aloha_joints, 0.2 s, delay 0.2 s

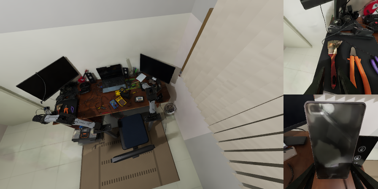R joints 6 110 71 -63 58 100, 321 -414 104, 0 -85 -52, -100 -3 5, 81. L joints 74 136 118 -38 45 52, 271 825 128, 79 19 -58, 17 -98 -8, 32. Camera -348 -103 1239, 50 -10 -86, -21 -98 -1
[1.292, 2.371, 2.067, -0.664, 0.788, 0.903, 0.35, 0.112, 1.912, 1.244, -1.093, 1.007, 1.740, 0.88]

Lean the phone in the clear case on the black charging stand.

[1.292, 2.371, 2.067, -0.664, 0.788, 0.903, 0.36, 0.116, 1.752, 0.972, -1.040, 1.084, 1.807, 0.44]
